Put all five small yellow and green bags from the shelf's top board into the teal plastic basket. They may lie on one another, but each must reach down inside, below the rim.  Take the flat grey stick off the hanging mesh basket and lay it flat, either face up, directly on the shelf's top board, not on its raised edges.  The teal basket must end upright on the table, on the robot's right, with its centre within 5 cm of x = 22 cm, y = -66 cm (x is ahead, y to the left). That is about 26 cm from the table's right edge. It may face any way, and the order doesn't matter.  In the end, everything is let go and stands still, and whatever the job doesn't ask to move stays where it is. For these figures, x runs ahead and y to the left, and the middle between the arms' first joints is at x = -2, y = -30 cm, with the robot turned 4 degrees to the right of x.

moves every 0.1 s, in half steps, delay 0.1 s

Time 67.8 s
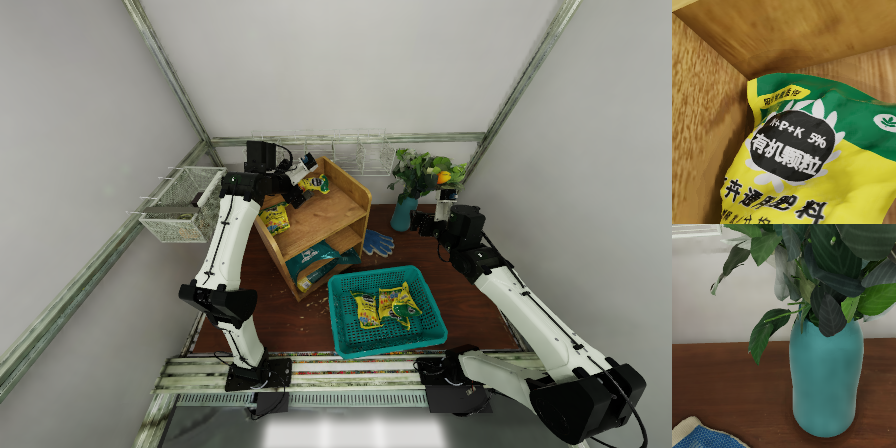C550 R576627360492534594599510505089 L474608377543557570555545430087

L514528527
L515524525
L513518520
L512514516
L509514513
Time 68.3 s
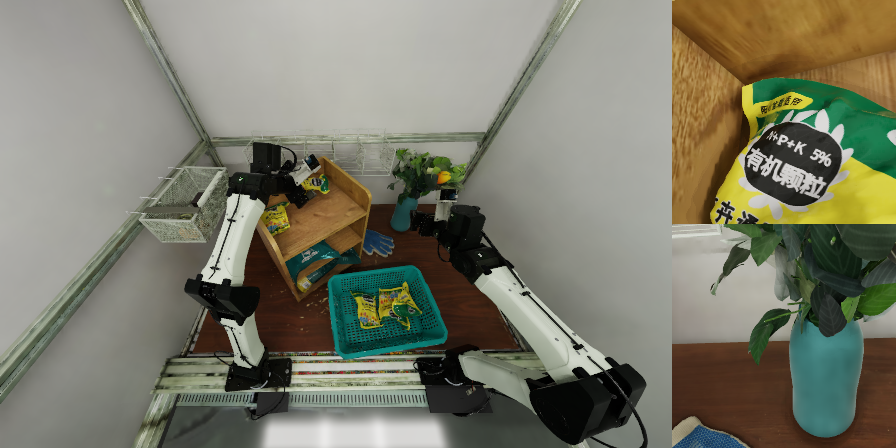C550 R576627360492534594599510505089 L476611380543558570555544429087

L508514512
L508516512
L508516512
L508516512
L508516512
L507516510
L508514509
L508514509
L508514509
L508514509
L508514509
L508514509
L508514509
L508514509
L504512507
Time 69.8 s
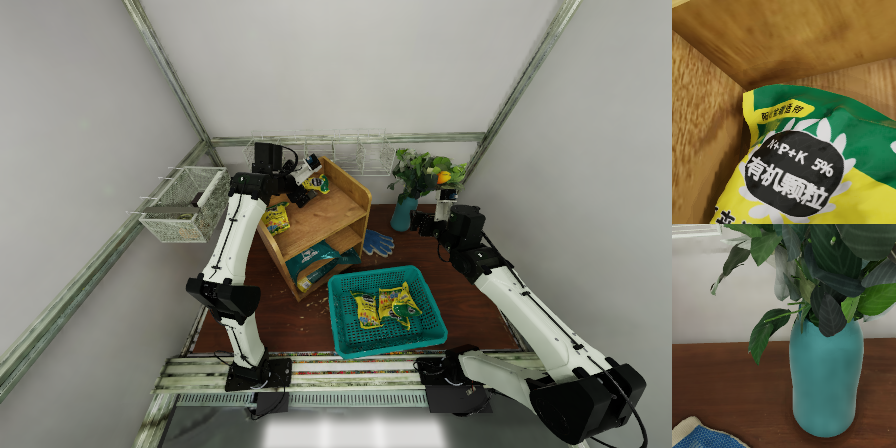C550 R576627360492534594599510505089 L476611380543557570556544430087

L501508504
L499504501
hold
hold
hold
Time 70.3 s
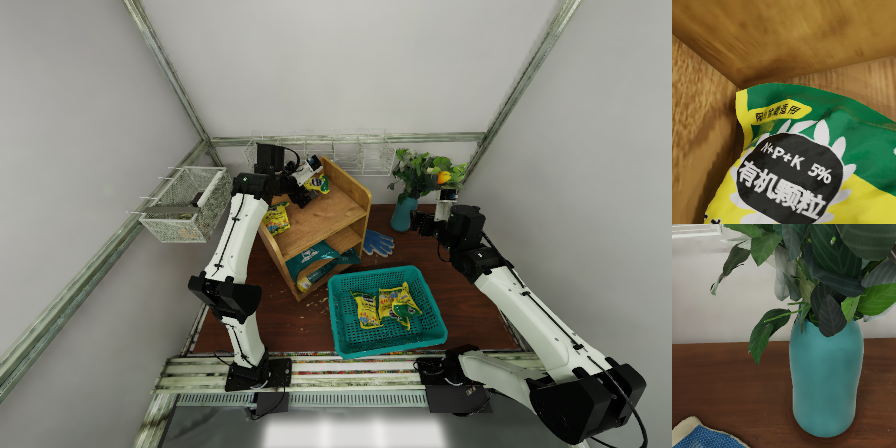C550 R576627360492534594599510505089 L477613381543558569556543429087

hold
hold
L499498499500500500460
L499496499500500500460
L499498499500500500460
L500500497500500500460
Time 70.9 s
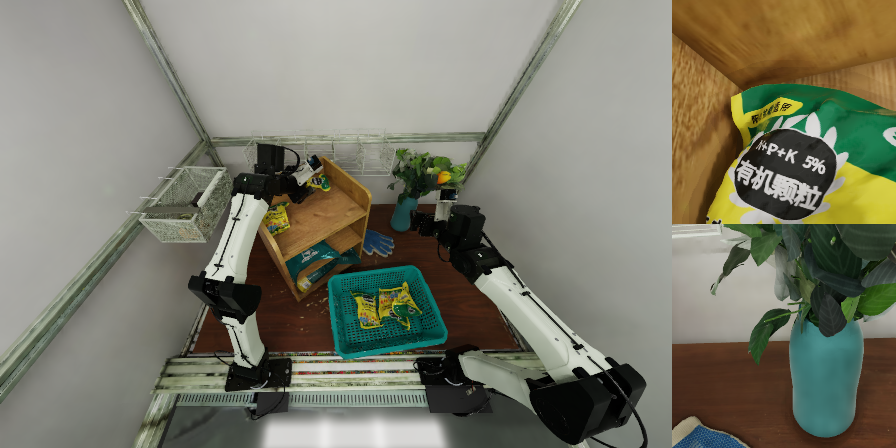C550 R576627360492534594599510505089 L477613381543558570556544430050

L500498497500500500460
L500500497500502500460
L499500496497502500460
L499500496
L502476479503496500490
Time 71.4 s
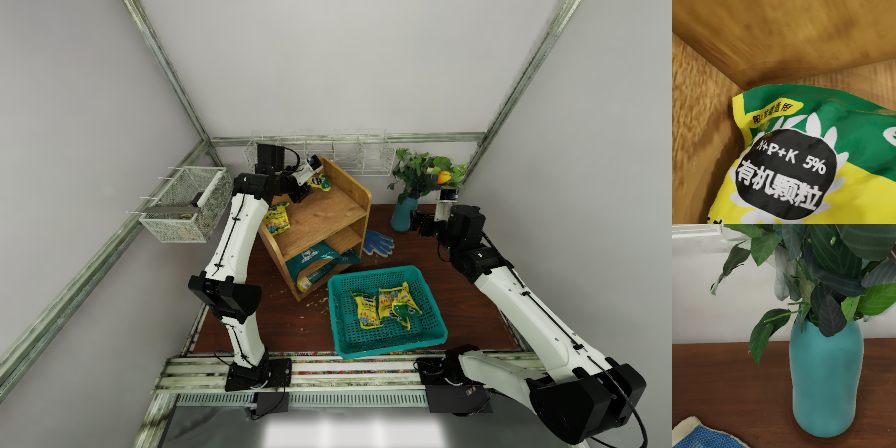C550 R576627360492534594599510505089 L477613382542557570556544430046

L509452462507492502490
L517422430511486500490
L524392399516484496490
L526382386517488492490
L518386390517492489490
L514410403510492488490
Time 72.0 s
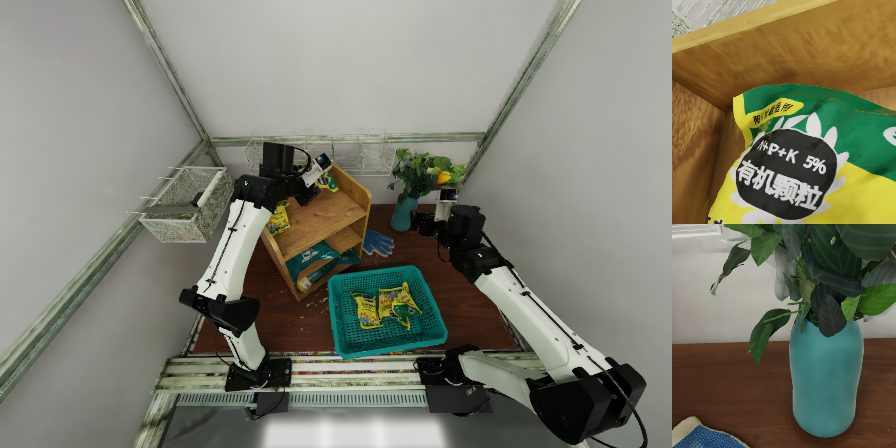C550 R576627360492534594599510505089 L484603370540554574559547434046

L507450434503494492490
L515472437498498491490
L523476430496504490490
L532468411496508487490
L522458420501508486490
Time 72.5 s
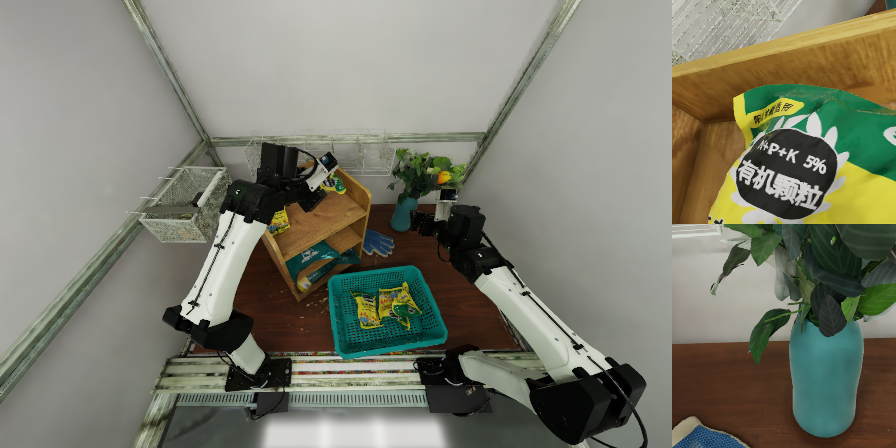C550 R576627360492534594599510505089 L490598358542554573561543433046

L520458419499510484490
L524468417496512484490
L537480411491518484490
L533484423492518486490
L534486425491518484490
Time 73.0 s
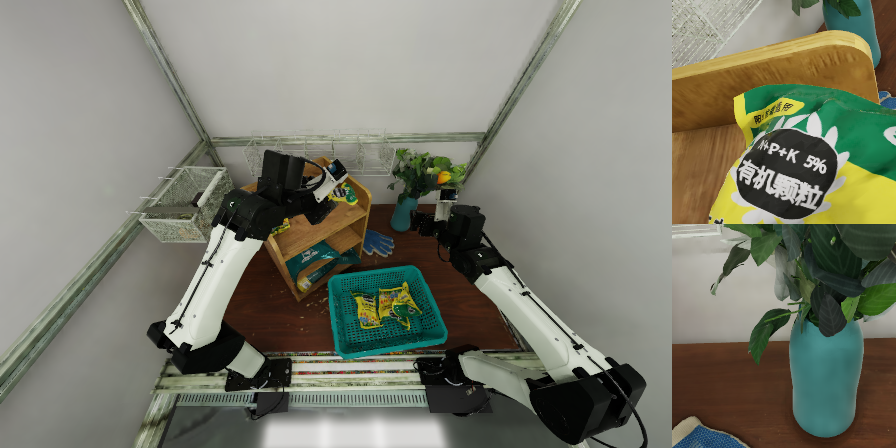C550 R576627360492534594599510505089 L498596344552554567558536427046

L534492422488518484490
L543496414484522482490
L535490426488518484490
L534496431488516484490
L537504434485516484490
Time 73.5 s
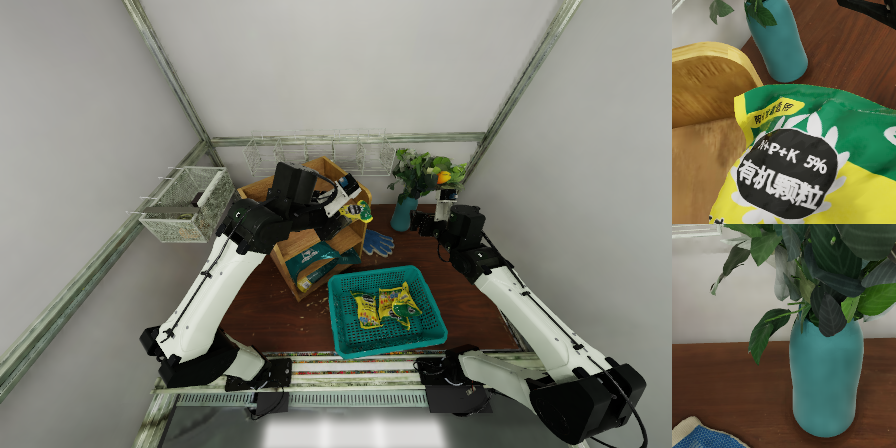C550 R576627360492534594599510505089 L507600333561557554551523417046

L547512427482518481490
L539494442489516483490
L539496448491514481490
L542498451489512480490
L549514447485512481490
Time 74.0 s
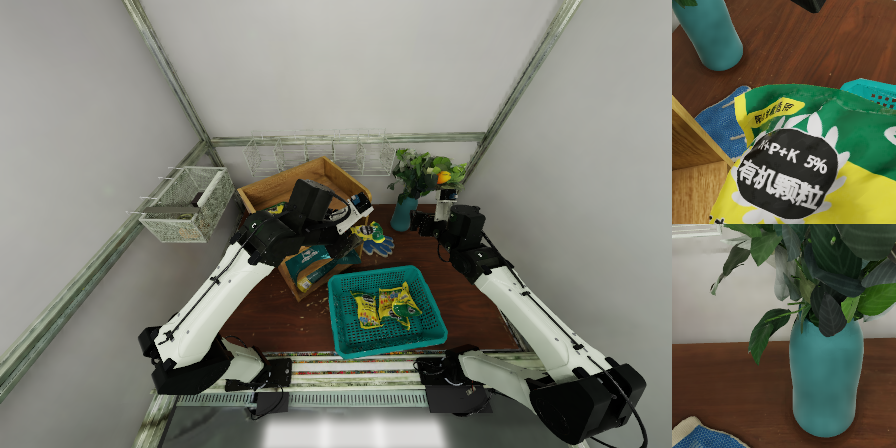C550 R576627360492534594599510505089 L515609322567562540545509411046

L540500458489510483490
L538500462491508481490
L540504463491508481490
L547520457487510482490
L537506463491508484490
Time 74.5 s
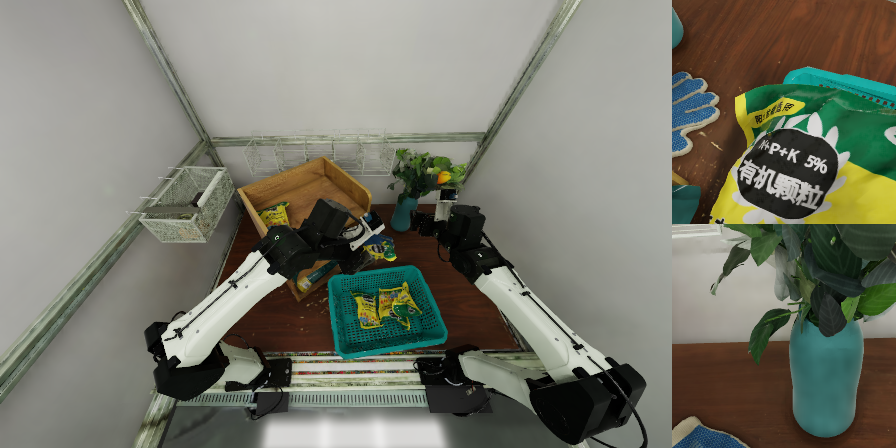C550 R576627360492534594599510505089 L523620315570566528540496409046

L534506466492506483490
L535510467492506483490
L540524461488506484490
L532506467492506486490
L531506469492506486490
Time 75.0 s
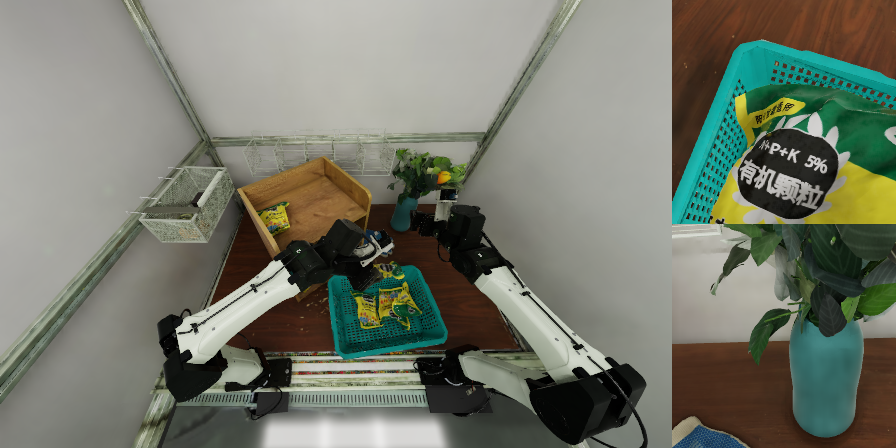C550 R576627360492534594599510505089 L530633308571568518538485409046

L532512470492504486490
L535534465488504487490
L528522469491504487490
L528518471492504486490
L531520471492504486490
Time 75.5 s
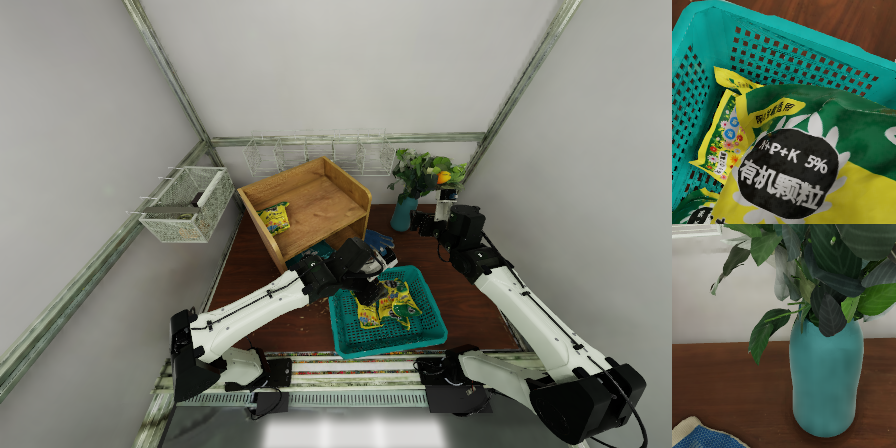C550 R576627360492534594599510505089 L534644302571570511537477410046

L533534464491506487490
L527520470492506488490
L527524473492504488490
L527530473492504488490
L528552466489504491490
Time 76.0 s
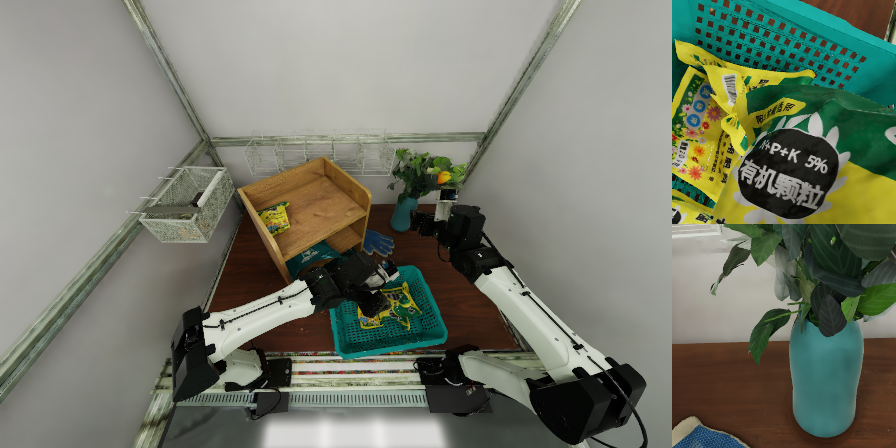C550 R576627360492534594599510505089 L537655296571570506536470412046

L524538473490504493490
L524536475492504491490
L524536478495504488490
L522546471493504490490
L521538475495504491490
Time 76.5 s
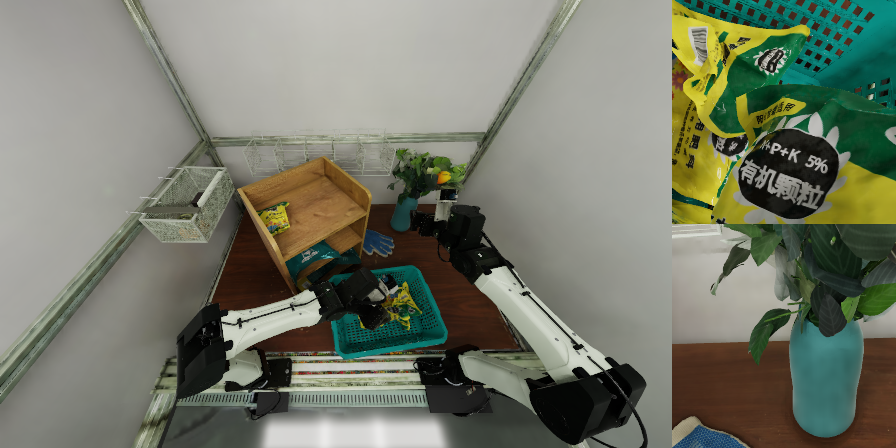C550 R576627360492534594599510505089 L538669290570571500536465414045

L522530482496504490490
L522518491499504487490
L519516494500504489490
L516514491499504490490
L513512493500502492490
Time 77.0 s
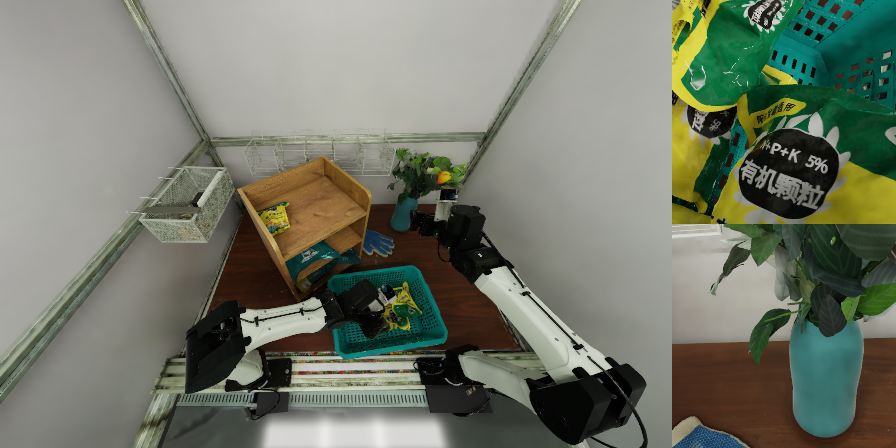C550 R576627360492534594599510505089 L539679286570571497535462415045

L513508496500502492490
L513504496502502493490
L513504496502502493490
L509508495
L506512495
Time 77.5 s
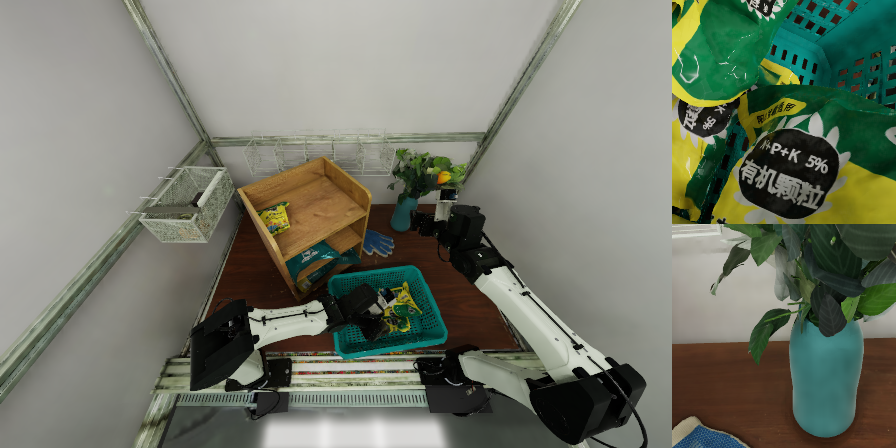C550 R576627360492534594599510505089 L540682286572570497535461415045

L504508496
L504506499
hold
hold
hold
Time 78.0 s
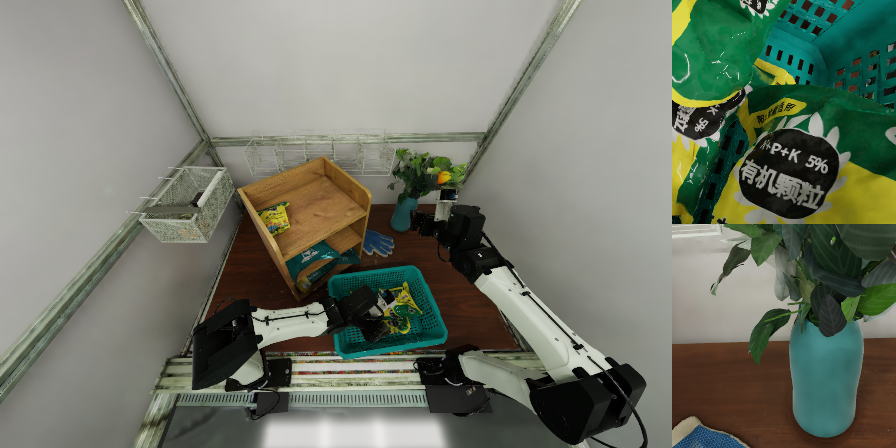C550 R576627360492534594599510505089 L541683285573569497534460415045

hold
L500502500499502501535
L500500500499502501535
L500500500499500501530
hold
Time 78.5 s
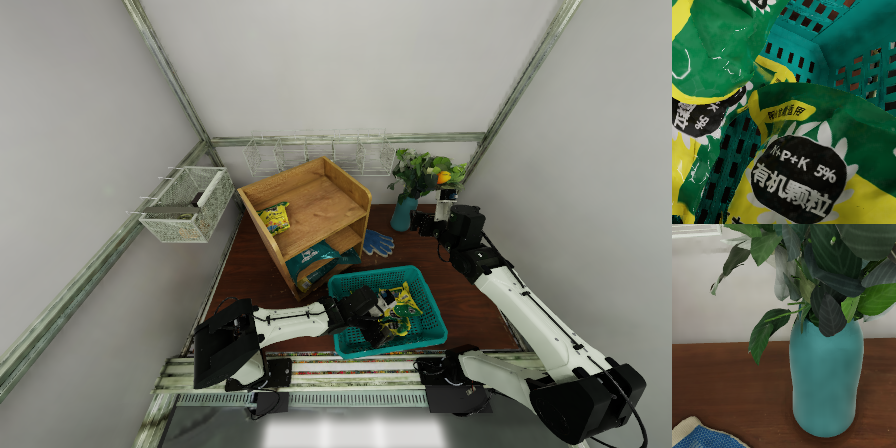C550 R576627360492534594599510505089 L541684285572569496534460415078

L500494500
L500494500
L500496500
L486472505503500500500
L471450510504498502500
L454414524510492505500
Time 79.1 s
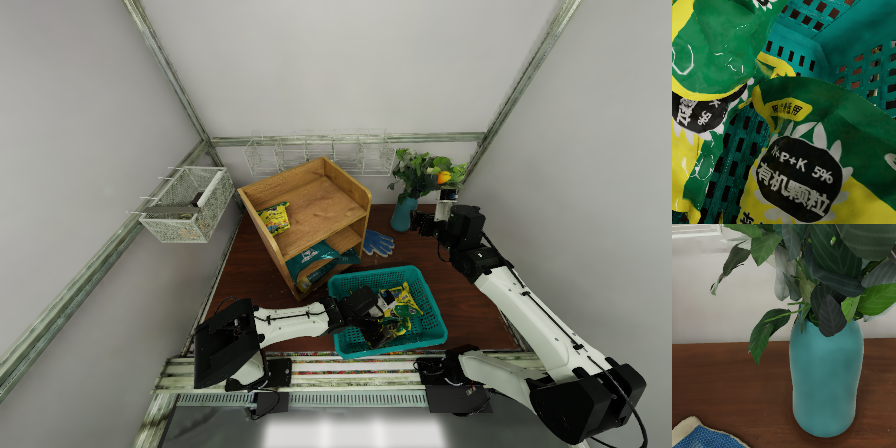C550 R576627360492534594599510505089 L540684285572569496534460415079

L442380537518484508500
L440364553525476512500
L435370557530470518500
L428392555533466527500
L421410556533462532500
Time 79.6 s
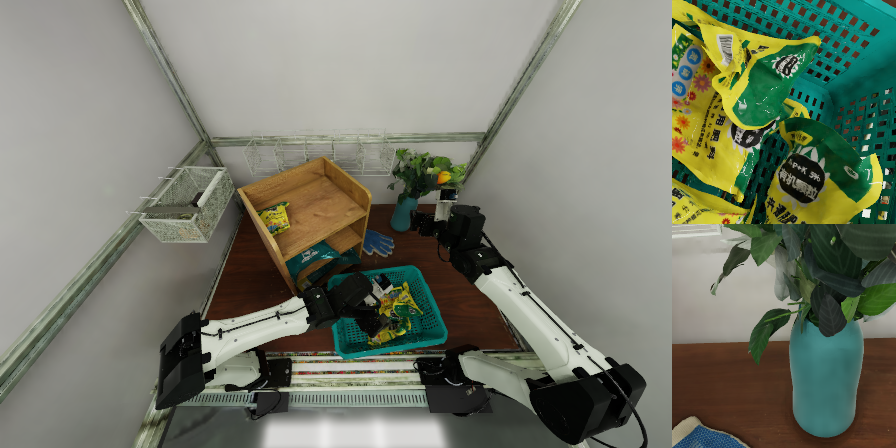C550 R576627360492534594599510505089 L534661292571569513544470415079

L417414552533462532500
L416408550533460530500
L410402547534460528500
L406396549534458525500
L400396551534458525500
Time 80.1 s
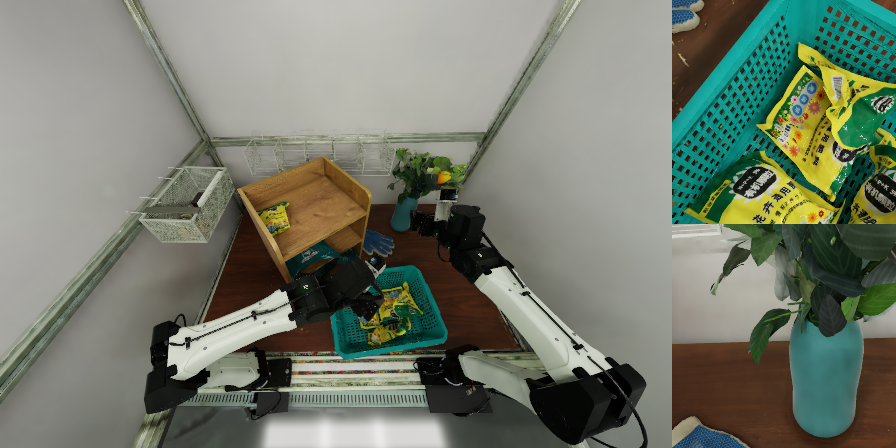C550 R576627360492534594599510505089 L524643302555573541565494424079

L393398552534456525500
L390402552534456528500
L387408555531454531500
L389416559528454534500
L388426565525454536500
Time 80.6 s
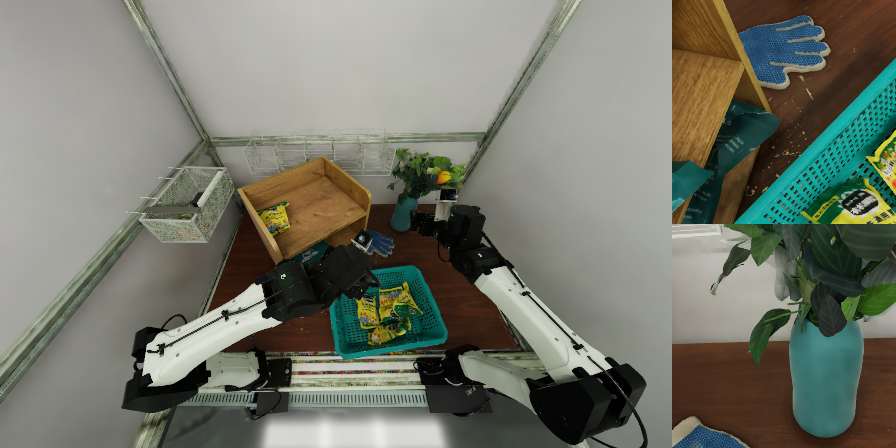C550 R576627360492534594599510505089 L511623312535566567581515443079

L386438568524452538500
L383442565523452539500
L385448558520454539500
L386452554518454538500
L407466537514464530500
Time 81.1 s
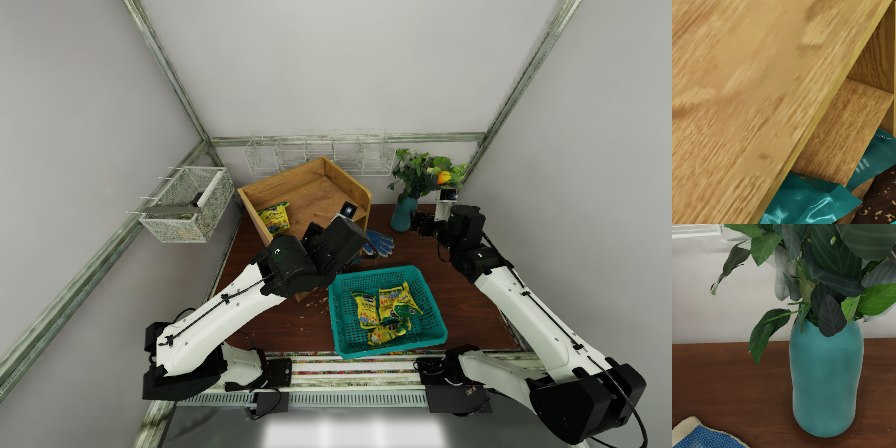C550 R576627360492534594599510505089 L497612324507560580589533467079

L405470533513464529500
L402468533513462529500
L417470528510468523500
L415472526510466523500
L419476521509468522500
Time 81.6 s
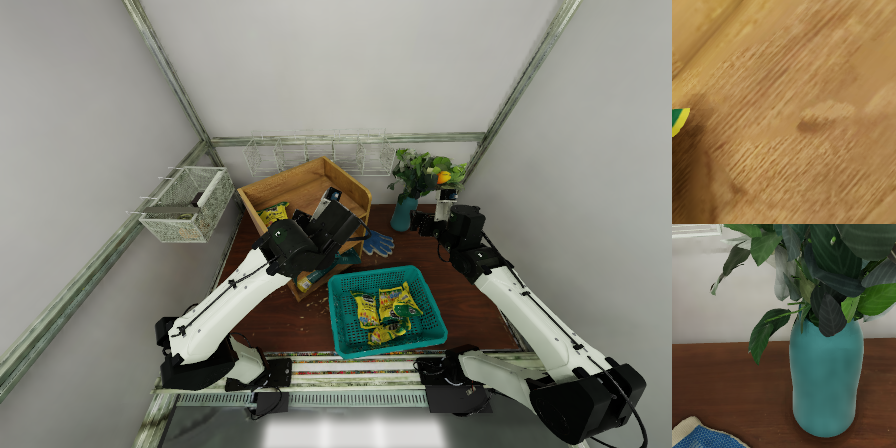C550 R576627360492534594599510505089 L483608334480552583588547491079

L416474521511466520500
L432478511508474517500
L440480506508478514500
L446480504507480513500
L445482505507478513500
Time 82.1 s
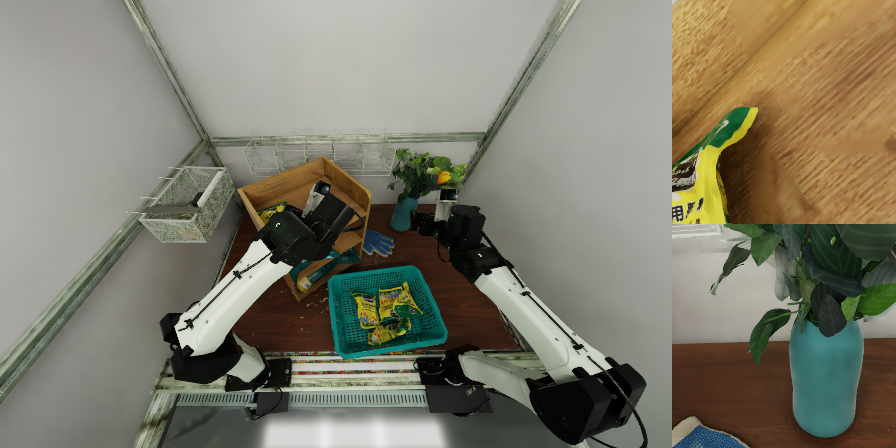C550 R576627360492534594599510505089 L474606338465547581584553505079

L449484504505480514500
L453484502504482513500
L455482501505484512500
L453482500505484512500
L455482498505484512500
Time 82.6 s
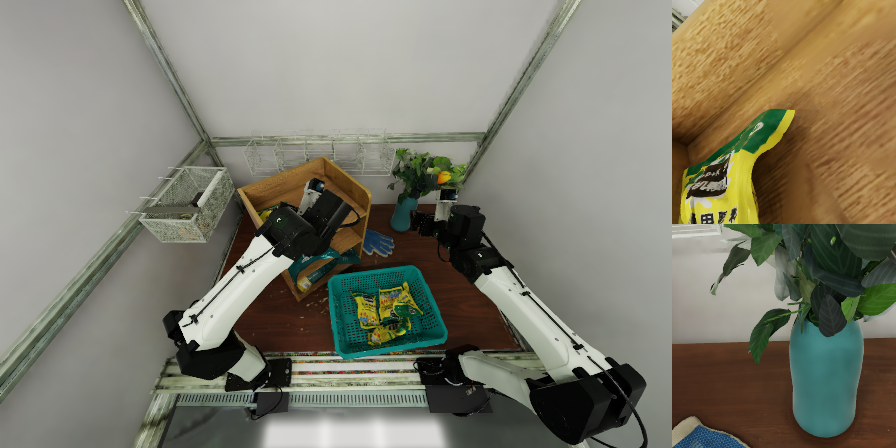C550 R576627360492534594599510505089 L469606340457544579582556513079

L462484497504486510500
L469486496502488509500
L473488495502490509500
L473486492501492507500
L472484490501492507500
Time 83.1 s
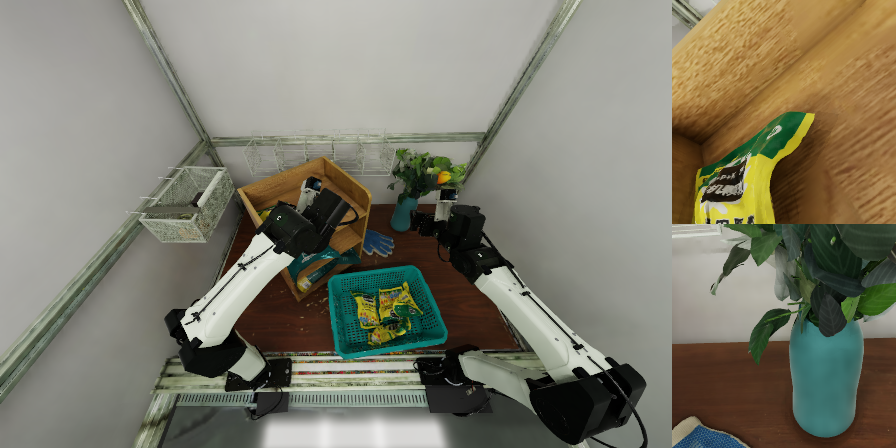C550 R576627360492534594599510505089 L467606341454543578580557517079

L472484490501494507500
L473484492501494507500
L473484492501494507500
L473486492501494507500
L473484492501494507500
L473484492501494507500
L476484492501494507500
L476486492501494507500
L475484491501494507500
L476484492501494507500
L476484492501494507500
L475486491501494507500
L475484491501494507500
L475486491501494507500
L476486492501494507500
L476486492501494507500
L475486491501494507500
L475484491501494507500
L476486492501494507500
L476486492501494507500
L476486492501494507500
L475484491501494507500
L476486492501494507500
L479486492501494507500
L479486492501496507500
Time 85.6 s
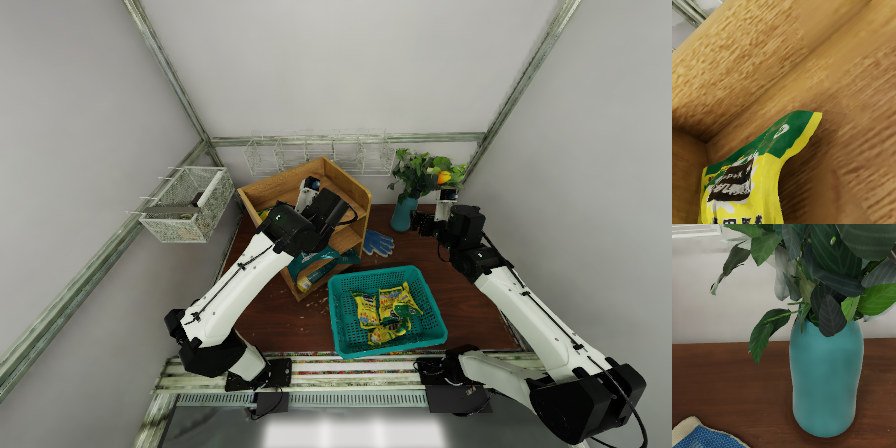C550 R576627360492534594599510505089 L466605341453542577580558518079

L480486494503496506500
L482488492501496504500
L482488492501496504500
L482488492501496504500
L482488492501496504500
L482488492501496504500
L483488494501496504500
L486490494
L490492495
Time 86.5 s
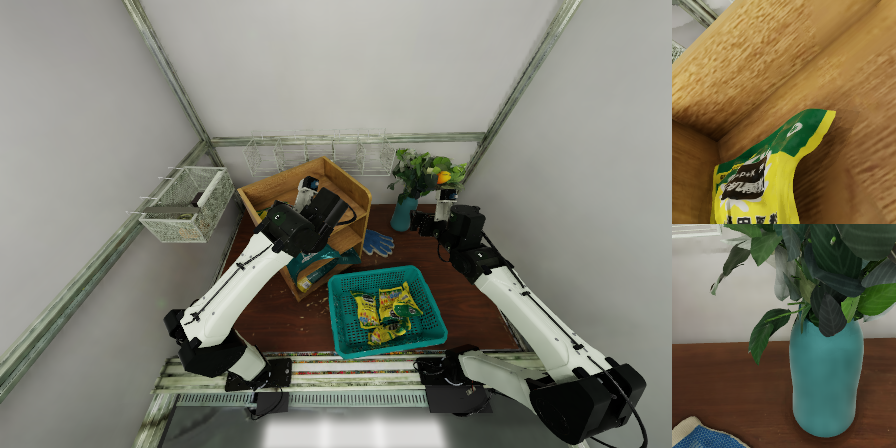C550 R576627360492534594599510505089 L465605341450541576578559519079

L494494497
L496494496
L496494496
L483504505497494497500
L471512516495488494500
L461524528490484493500
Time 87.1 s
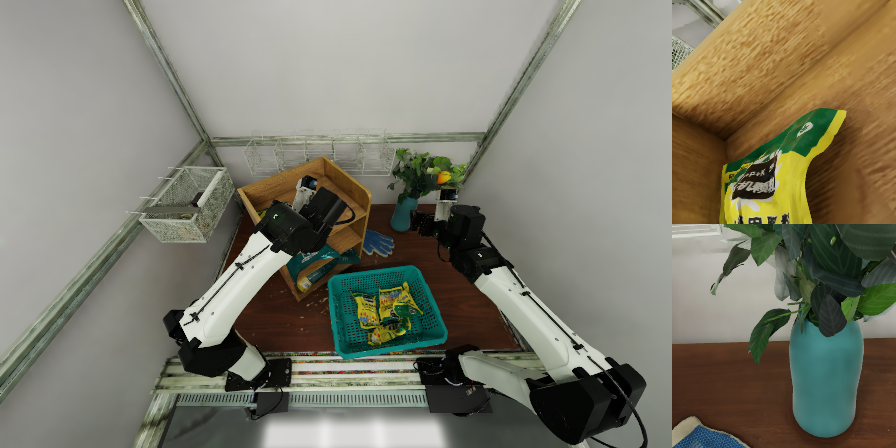C550 R576627360492534594599510505089 L463604341449541575578559521079

L468534533489484491500
L480542532486488491500
L493536522488494492500
L497530517489498491500
L497526514492498491500
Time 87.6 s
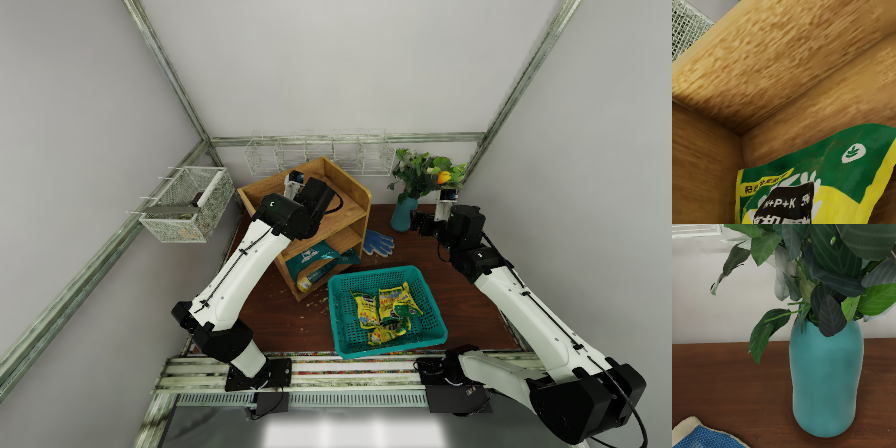C550 R576627360492534594599510505089 L455608346441545567576559528079

L495524515492498491500
L498524518493498493500
L501524518493498493500
L499526517493496493500
L497528517490496493500
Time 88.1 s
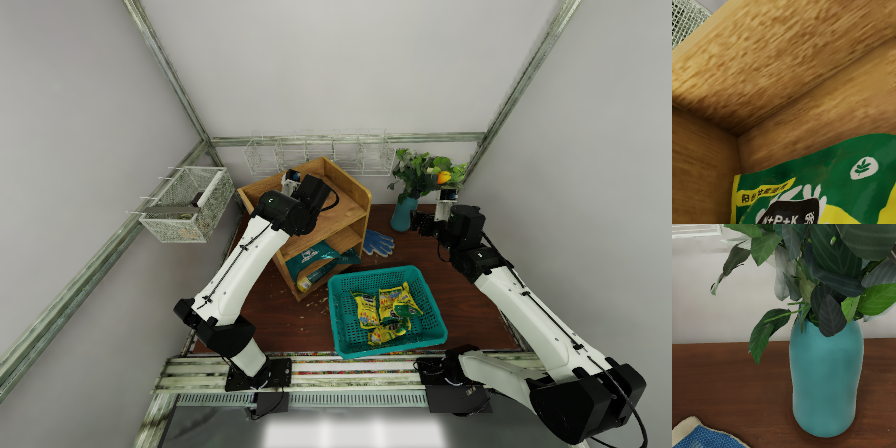C550 R576627360492534594599510505089 L453609348440547565577557529079

L497526514490498493500
L500524508490500495500
L501522504490500495500
L500522503492500497500
L501522501492500497500
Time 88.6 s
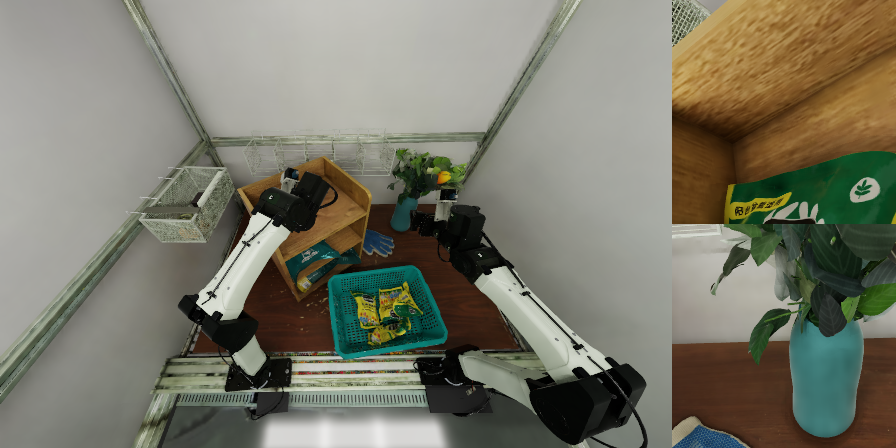C550 R576627360492534594599510505089 L452610350440548564577556530079

L501522501492500497500
L501522501492500497500
L501522501492500497500
L501522501492500497500
L501522501492500497500
L501522501492500497500
L501520501492500497500
L501518501492500497500
L501518501493500498500
L501516499493502498500
L500514497493502498500
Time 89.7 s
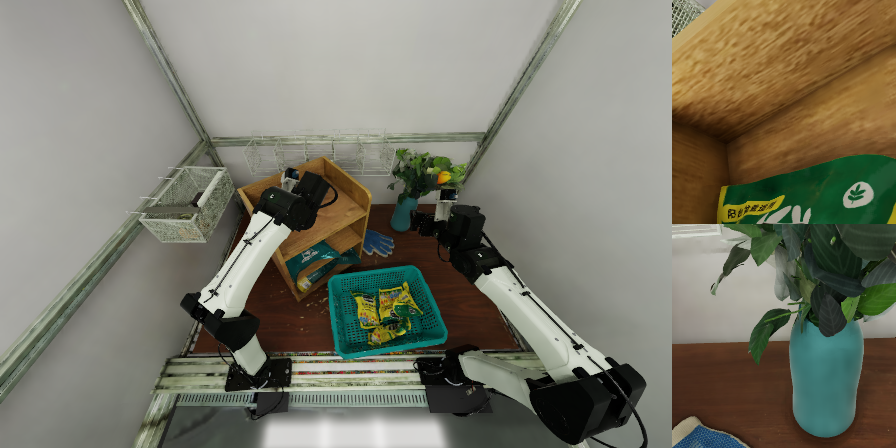C550 R576627360492534594599510505089 L452611351440549563578555530079

L500516497493502498500
L500514497493502498460
L501516499493502498460
L500512497494500500460
L497508497496500504460
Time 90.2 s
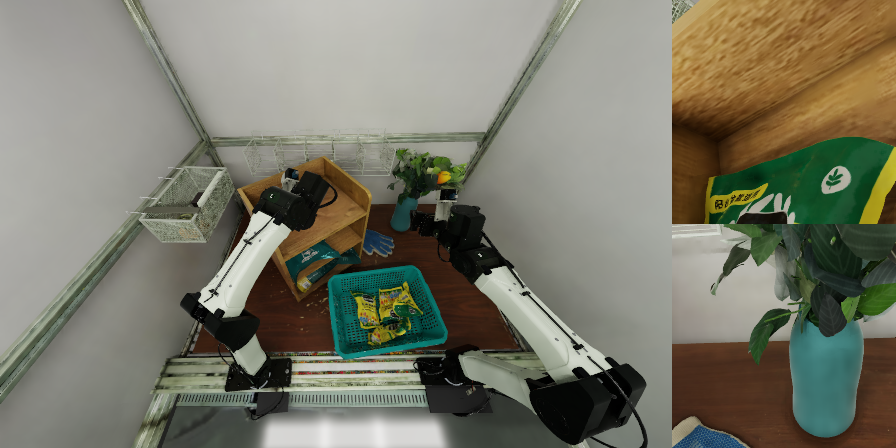C550 R576627360492534594599510505089 L453611351442551563579554529041

L497508497496500504462
L499510499496500501463
L500510497496500501464
L500508497496500501464
L523494490501508504490
L547482483505516506490
L570468473510522507490
L584456464514526506490
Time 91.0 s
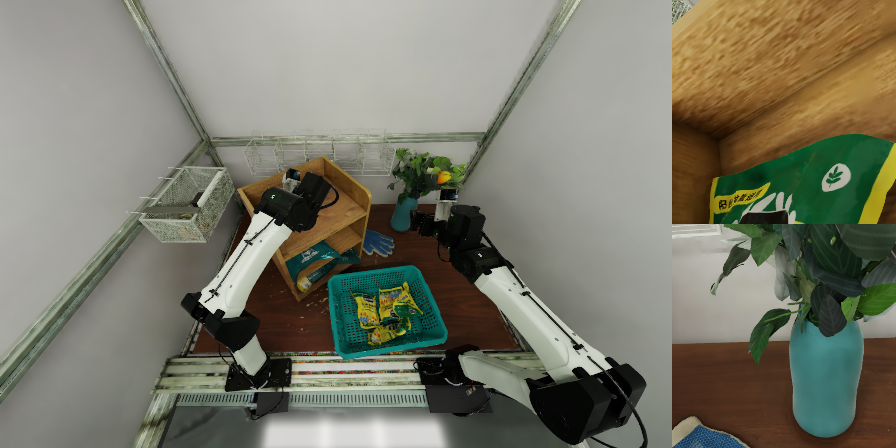C550 R576627360492534594599510505089 L455611350442550564579555527037

L581444461520526506490
L551444469520516504490
L544436465524514502490
L547430459527516500490
L559428451528520501490
